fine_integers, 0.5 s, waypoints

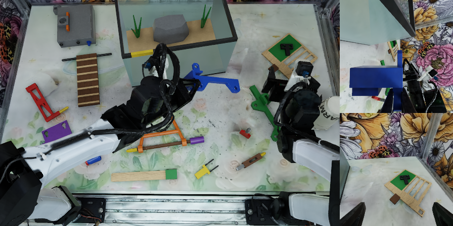R 387 -333 131, 96 -17 -23, -17 -99 3, 94. L 319 -51 191, 60 -72 -34, 0 -43 90, 12. Camera -1 3 844, 34 2 -94, 1 -100 -2
38657,-33271,13128,23609,-1706,18627,9420,31926,-5069,19145,19332,4067,6443,1190

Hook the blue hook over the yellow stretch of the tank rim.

38658,-33273,13135,23606,-1708,18629,9420,33857,510,22181,24332,4401,7398,0
